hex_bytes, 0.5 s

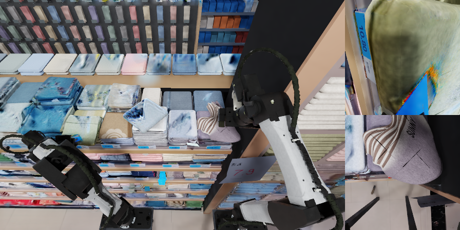R 227 521 397, 3 88 48, 100 -1 -5, 93. L -467 720 427, 2 71 70, 0 -70 71, 24. Camera 1072, 0 77 64, 100 0 0

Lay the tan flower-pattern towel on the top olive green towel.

8008008008008008000007BA8A96C98288017F7675
